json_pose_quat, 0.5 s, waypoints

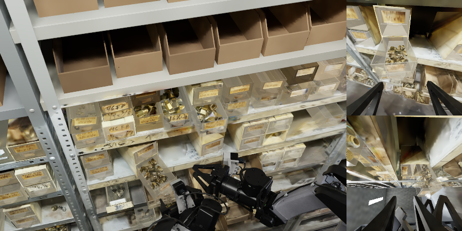R 334 44 122, 72 69 -5, -3 -4 -100, 36. L 322 116 30, 93 18 -31, 21 -97 7, 90. Camera -183 255 979, 65 -17 -74, -25 -97 0
{"right": {"position": [0.334, 0.044, 0.122], "rotation": [0.635, -0.667, 0.282, -0.270], "gripper": 0.036}, "left": {"position": [0.322, 0.116, 0.030], "rotation": [0.033, -0.802, -0.107, -0.587], "gripper": 0.090}}

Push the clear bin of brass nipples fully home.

{"right": {"position": [0.334, 0.045, 0.121], "rotation": [0.634, -0.667, 0.284, -0.267]}, "left": {"position": [0.315, 0.129, 0.019], "rotation": [0.095, -0.792, -0.146, -0.585], "gripper": 0.092}}
